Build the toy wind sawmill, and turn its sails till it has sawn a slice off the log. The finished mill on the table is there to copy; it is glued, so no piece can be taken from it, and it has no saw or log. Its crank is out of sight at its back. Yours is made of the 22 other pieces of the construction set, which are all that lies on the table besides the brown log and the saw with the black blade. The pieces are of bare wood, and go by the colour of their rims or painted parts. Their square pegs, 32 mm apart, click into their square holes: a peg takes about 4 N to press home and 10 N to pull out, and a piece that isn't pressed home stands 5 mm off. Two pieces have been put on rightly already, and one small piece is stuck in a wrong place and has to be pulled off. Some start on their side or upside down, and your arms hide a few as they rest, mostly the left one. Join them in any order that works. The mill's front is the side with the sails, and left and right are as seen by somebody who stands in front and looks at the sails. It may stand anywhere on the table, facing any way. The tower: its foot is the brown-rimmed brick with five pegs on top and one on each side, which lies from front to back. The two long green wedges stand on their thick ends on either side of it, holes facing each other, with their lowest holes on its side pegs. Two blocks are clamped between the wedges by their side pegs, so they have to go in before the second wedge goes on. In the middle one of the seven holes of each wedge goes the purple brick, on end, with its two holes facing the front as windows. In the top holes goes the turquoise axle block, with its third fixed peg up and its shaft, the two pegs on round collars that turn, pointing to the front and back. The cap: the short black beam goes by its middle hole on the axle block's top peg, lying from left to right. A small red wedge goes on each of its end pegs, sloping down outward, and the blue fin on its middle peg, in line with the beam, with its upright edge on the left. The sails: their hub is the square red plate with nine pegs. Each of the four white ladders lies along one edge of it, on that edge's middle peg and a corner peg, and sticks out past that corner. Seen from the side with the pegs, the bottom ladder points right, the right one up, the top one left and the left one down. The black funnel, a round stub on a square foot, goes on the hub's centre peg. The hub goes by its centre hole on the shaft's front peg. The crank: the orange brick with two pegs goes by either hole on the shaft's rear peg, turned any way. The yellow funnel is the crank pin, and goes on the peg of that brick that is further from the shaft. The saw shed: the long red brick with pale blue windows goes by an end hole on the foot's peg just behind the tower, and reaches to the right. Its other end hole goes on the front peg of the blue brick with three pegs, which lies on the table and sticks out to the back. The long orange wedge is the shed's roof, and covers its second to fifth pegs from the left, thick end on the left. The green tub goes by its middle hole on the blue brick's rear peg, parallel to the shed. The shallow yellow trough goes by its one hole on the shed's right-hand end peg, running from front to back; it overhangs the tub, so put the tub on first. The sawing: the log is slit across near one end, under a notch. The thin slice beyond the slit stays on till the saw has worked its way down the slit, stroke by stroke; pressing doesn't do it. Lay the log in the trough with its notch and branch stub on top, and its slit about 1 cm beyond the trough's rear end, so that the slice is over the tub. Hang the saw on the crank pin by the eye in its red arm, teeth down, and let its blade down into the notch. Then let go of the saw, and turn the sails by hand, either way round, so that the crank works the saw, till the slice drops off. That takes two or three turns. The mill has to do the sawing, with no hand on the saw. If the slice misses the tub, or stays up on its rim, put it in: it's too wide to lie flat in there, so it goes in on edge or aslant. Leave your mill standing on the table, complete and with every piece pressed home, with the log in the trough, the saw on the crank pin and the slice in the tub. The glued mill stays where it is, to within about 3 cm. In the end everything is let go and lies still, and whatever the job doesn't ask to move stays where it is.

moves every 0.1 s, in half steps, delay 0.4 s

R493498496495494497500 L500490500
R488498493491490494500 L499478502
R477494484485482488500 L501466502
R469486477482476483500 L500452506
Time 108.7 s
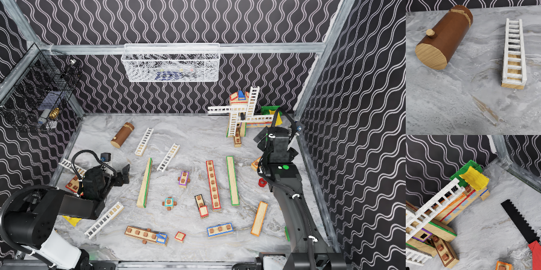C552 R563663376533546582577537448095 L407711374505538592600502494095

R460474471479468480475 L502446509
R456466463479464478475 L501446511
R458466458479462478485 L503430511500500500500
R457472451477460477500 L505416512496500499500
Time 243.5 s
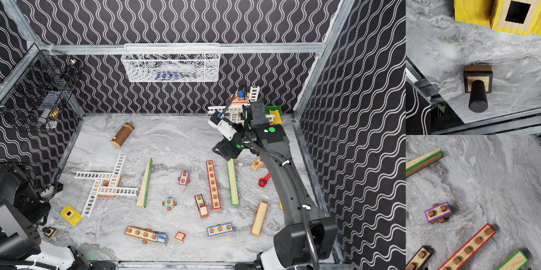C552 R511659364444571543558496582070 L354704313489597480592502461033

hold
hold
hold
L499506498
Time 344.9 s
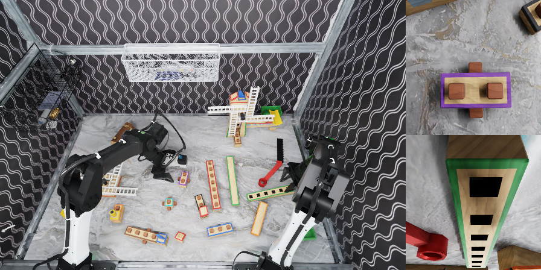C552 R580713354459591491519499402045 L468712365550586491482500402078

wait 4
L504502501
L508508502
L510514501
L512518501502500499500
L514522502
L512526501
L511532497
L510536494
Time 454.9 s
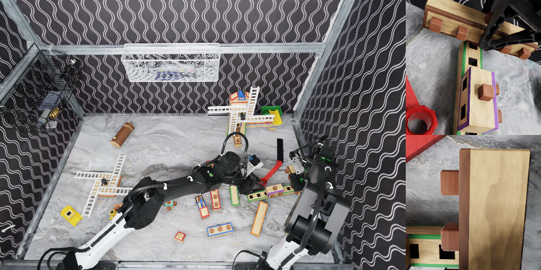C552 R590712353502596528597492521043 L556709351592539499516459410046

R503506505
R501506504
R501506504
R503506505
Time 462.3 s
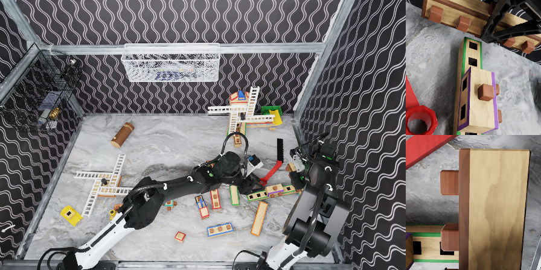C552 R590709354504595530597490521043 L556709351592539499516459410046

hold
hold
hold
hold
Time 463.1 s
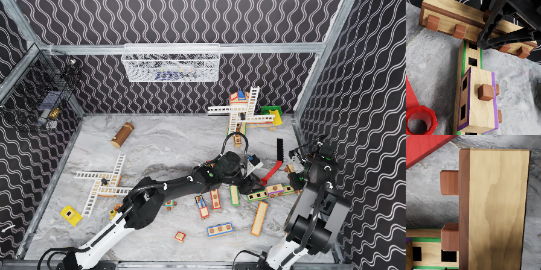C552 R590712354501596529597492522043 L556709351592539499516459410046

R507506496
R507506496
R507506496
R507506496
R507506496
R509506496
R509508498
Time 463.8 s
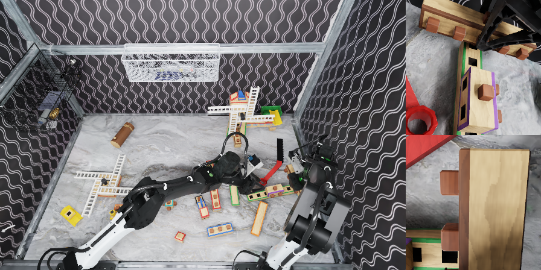C552 R590712354501596529597492522043 L556709351592539499516459410046

R509508496
R507508496
R507508496
R507508496
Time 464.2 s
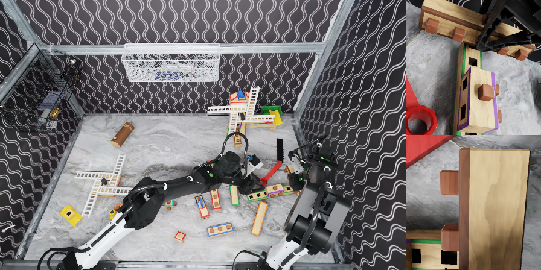C552 R590713354502596529597492522043 L556709351592539499516459410046

R507508496
R507508496
R507508498
R507508496
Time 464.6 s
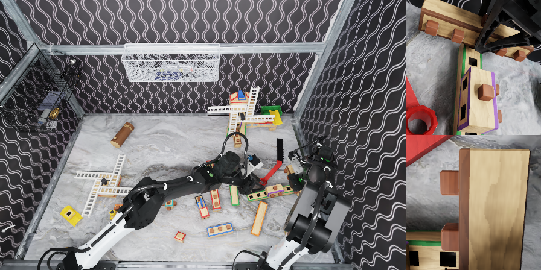C552 R590714354502596529597492522043 L556709351592539499516459410046

R507510496
R507512496
R507514496
R507516496
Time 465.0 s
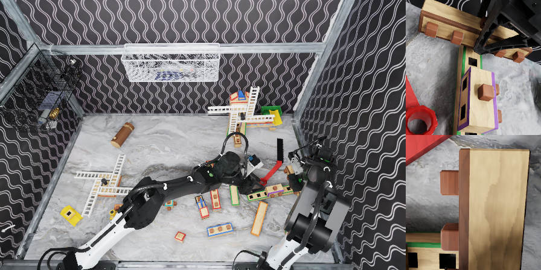C552 R590714354502596529597492522043 L556709351592539499516459410046

R507516496
R507516496
R507516496
R507516496
R507516496
R507516496
R507516496
R507516496
R507516496
R507516496
R507516496
R507516496
R507516496
R507516496
R507516496
R505510497
R502504499500500500490
R501500498
R500496500
R501494496
R503492495498500499490
R503486495
R502482494
R502472494
R501464496
R501454498
R502446501
R505450503
R503456503
R503460503503502495490
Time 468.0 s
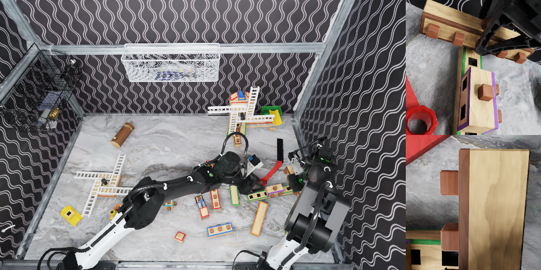C552 R589714353500596528597494522043 L556709351592539499516459410046

R505462503505502495490
R507462506505500495490
R507462506506500493490
R507466506506500493490
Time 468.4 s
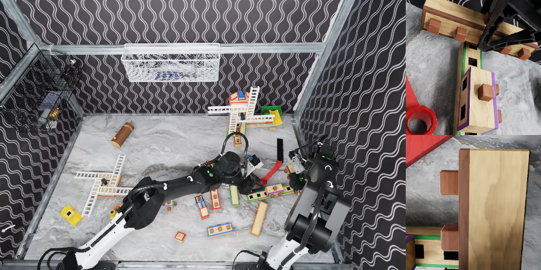C552 R589712353500596527597494522043 L556709351592539499516459410046

R503478503
R502492501
hold
R501504498
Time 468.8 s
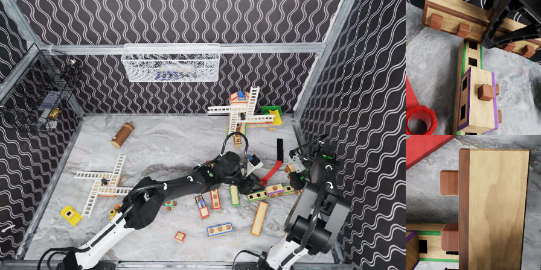C552 R589709353500596528597493522043 L556709351592539499516459410046

hold
hold
hold
hold
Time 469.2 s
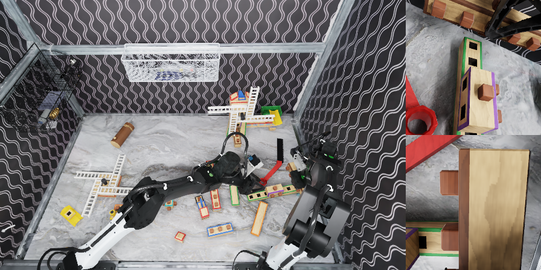C552 R590707353502596529597491521043 L556709351592539499516459410046

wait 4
R501508502
R504514501499502502490
R504520501
R504524501
R504526499
R501528496
R500530494
R498532491
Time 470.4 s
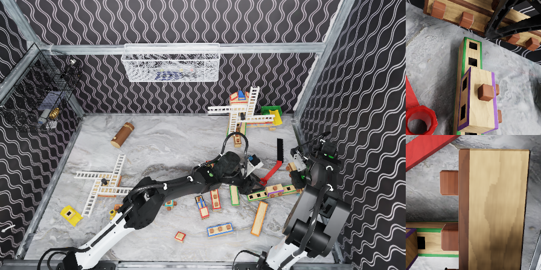C552 R590707353502596529597491521043 L556709351592539499516459410046

R497530489
R497526489
R496522491
R496522491
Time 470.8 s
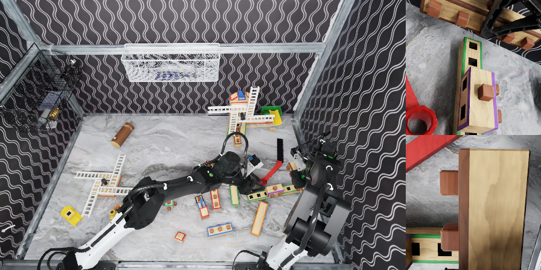C552 R591708354503595530597490521043 L556709351592539499516459410046

R497522489
R498520491
R498512493
hold
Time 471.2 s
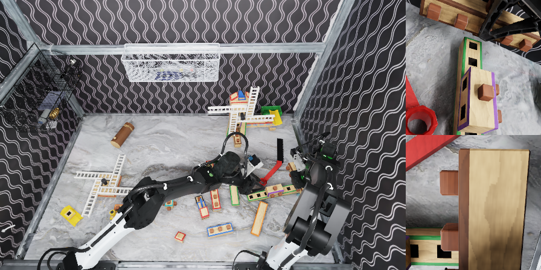C552 R591709354503595530597490521043 L556709351592539499516459410046

hold
hold
hold
R498500501
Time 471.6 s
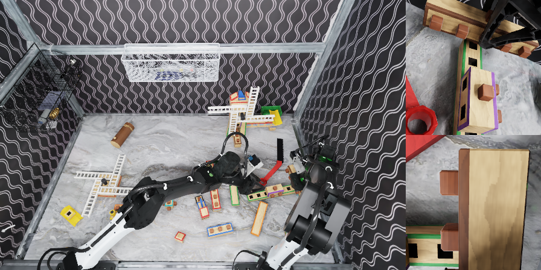C552 R591712353502596528598492521043 L556709351592539499516459410046

R496502501
R495504503
R493506502
R495504503
R495504503
R497504503
R497504503
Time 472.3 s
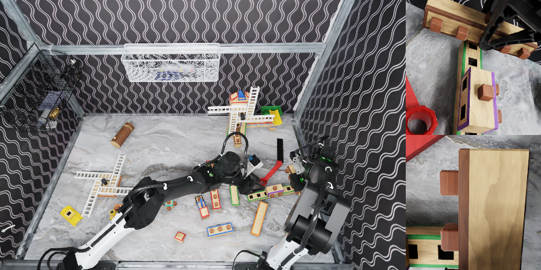C552 R591712353502596528598492521043 L556709351592539499516459410046

R497506503
R497506503
R497508503
R497508503
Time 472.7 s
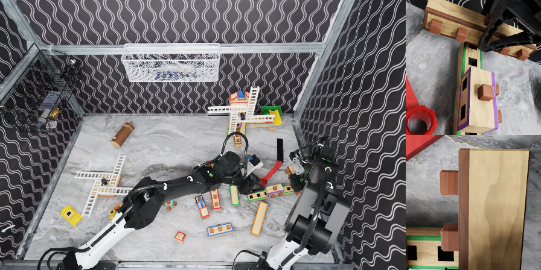C552 R591713353502596529597492521043 L556709351592539499516459410046

R497508503
R495510503
R495510503
R497510503
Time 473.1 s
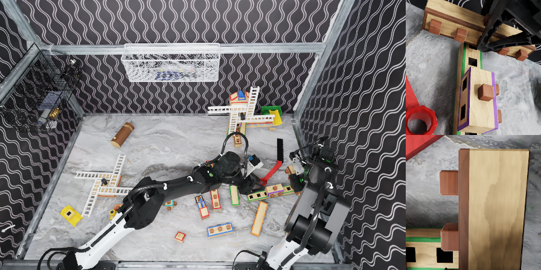C552 R591713353502596529597491521043 L556709351592539499516459410046

R497510503
R497512503
R497512503
R498512501
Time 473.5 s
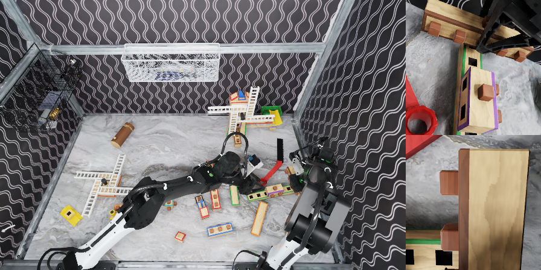C552 R591714353502596529597491521043 L556709351592539499516459410046

R498510501
R498508501
R498506501
R498506499
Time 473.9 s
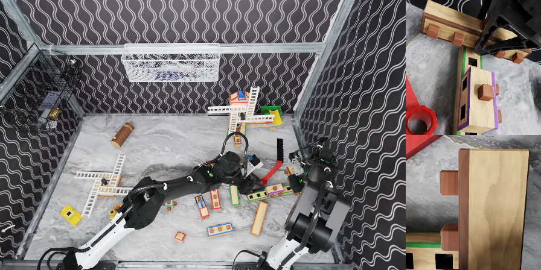C552 R591715353502596529597492521043 L556709351592539499516459410046

R498506499
R500506500
R500506500
R500506500
R500506500
R500504500
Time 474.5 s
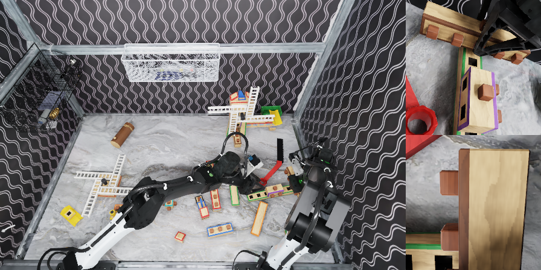C552 R591716353502596529598492521043 L556709351592539499516459410046

R500504500
hold
hold
hold
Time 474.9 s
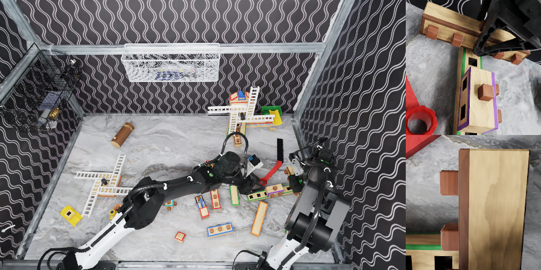C552 R591716353502596529598492520043 L556709351592539499516459410046

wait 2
R499502498
R499504496498498501490
R498506493
R498508491496500501490
R496506491
R495508488495500503490
R495510486493500502490
R494512484493500502490
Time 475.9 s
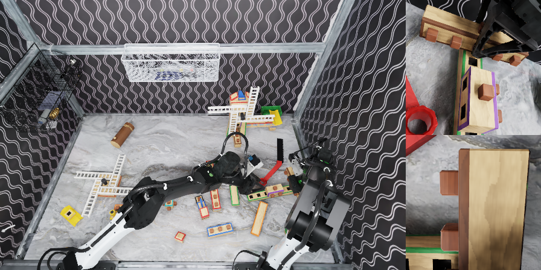C552 R591717353502596528598492520043 L556709351592539499516459410046

R494514482493500504490
R493518481491500504490
R493520480491500504490
R492522477488502505490
R492522477488502505490
R492520477488502505490
R492520477488502505490
R492520477488502505490
R492520477488502505490
R492520477488502505490
R492520477488500505490
R492520477488500505490
R492522477488502505490
R492522477488502505490
R492520477488502505490
R492520477488500505490
R492520477488502505490
R494516482491500504490
R495512488495500503490
R498506493498500501490
R501502498
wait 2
R501502498500500500514
R499502498500500500514
R499502498498500499514
R499496498
R500492500
R500490500
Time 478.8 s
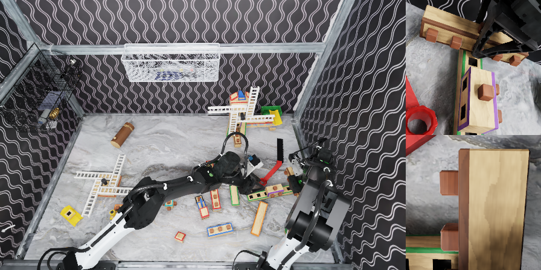C552 R591717353502596528598492520043 L556709351592539499516459410046

R500490500
R501486498
R501480496
R501474496
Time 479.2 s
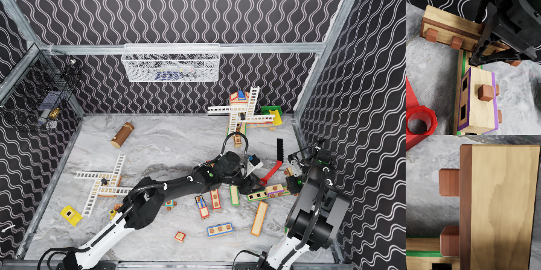C552 R590718353502596527598492520056 L556709351592539499516459410046

R503468497
R504462499
R506458502
R506456502505500497500
R506456500
R505456497
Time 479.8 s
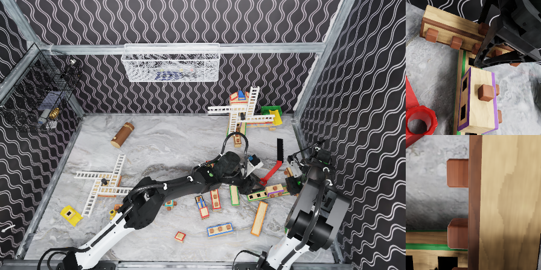C552 R590718352501597526598494520056 L556709351592539499516459410046

R503456495
R503450495505498497500
R505444495507498498500
R509452498507500498500
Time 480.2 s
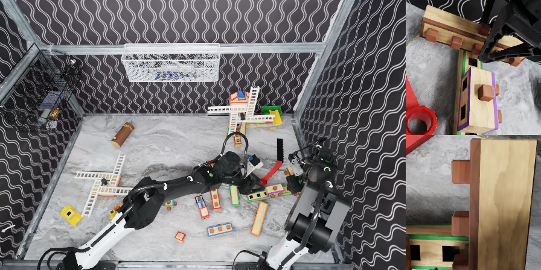C552 R589715351501597526598494520056 L556709351592539499516459410046

R509464498507500498500
R507476498
R504480499
R506480502
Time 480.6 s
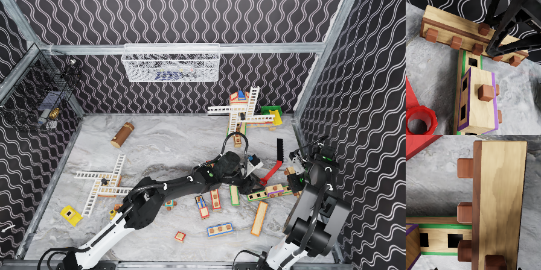C552 R589711351501597526598494520056 L556709351592539499516459410046

R506480502505498497500
R505482503505498497500
R503486505
R501492502
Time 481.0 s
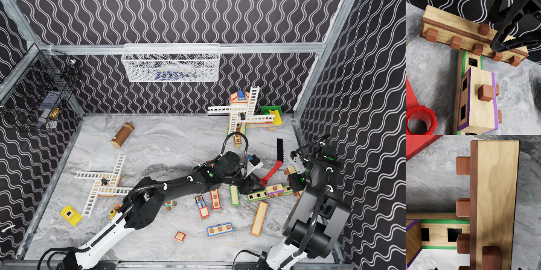C552 R589709350501597526598493520056 L556709351592539499516459410046

hold
hold
hold
hold
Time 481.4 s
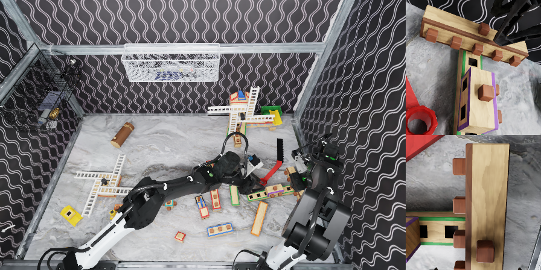C552 R590706350502596528598492520056 L556709351592539499516459410046

L489494495497500503500
L477488492494498507500
L467490477485492517500
L460486464479488525500
L456478457475484531500
L452482448472482534500
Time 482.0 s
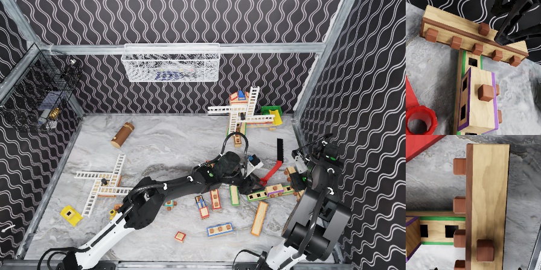C552 R590706350502596528598492520057 L555709351592540499517459410046

L444498439471480540500
L434514439470478544500
L421522438471476546500
L413524439473474549500
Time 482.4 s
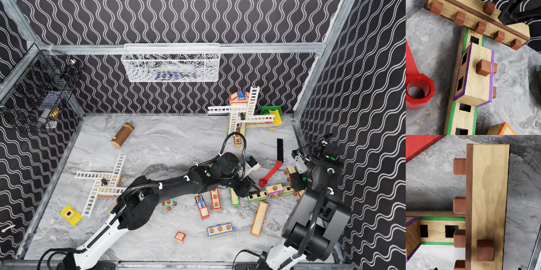C552 R590706350502596528598492520057 L550708347587549499526453416046

L406518440474474549500
L406512442477474548500
L423510455484480537500
L419510455486482538500
